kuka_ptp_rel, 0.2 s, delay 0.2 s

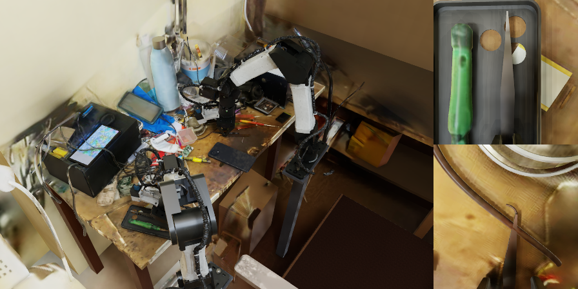R joints 12 105 63 -46 -1 -22, 312 -240 13, 4 3 -100, 56 -83 0, 31. L joints -38 87 42 -32 -21 -56, 252 191 25, 38 15 -91, 35 -94 -1, 9. Camera -270 593 1040, 40 -54 -74, -80 -60 0

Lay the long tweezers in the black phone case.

R: PTP_REL {A1 -0.05, A2 0.01, A3 0.01, A4 0.00, A5 -0.01, A6 -0.07}
R: GRIP(31.7)
L: GRIP(0.0)
